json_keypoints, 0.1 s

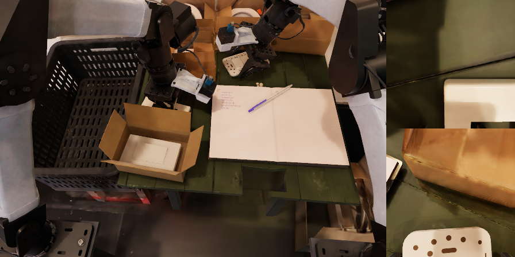R 463 -65 27, -10 52 -85, 91 39 13, 78. L 333 91 14, -2 -10 -99, -97 25 0, 40. Camera -65 -11 550, 52 7 -85, 8 -100 -4
{"right": {"points": [474.2, -127.3, 128.8, 418.1, -84.1, 20.3, 507.2, -46.1, 33.4]}, "left": {"points": [335.8, 102.4, 133.0, 303.8, 98.1, 13.6, 362.4, 83.2, 13.7]}}

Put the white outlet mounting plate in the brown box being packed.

{"right": {"points": [471.2, -129.2, 119.4, 412.9, -85.1, 12.6, 502.2, -48.1, 23.3]}, "left": {"points": [335.0, 103.6, 129.3, 301.3, 100.4, 10.3, 359.6, 85.6, 9.4]}}
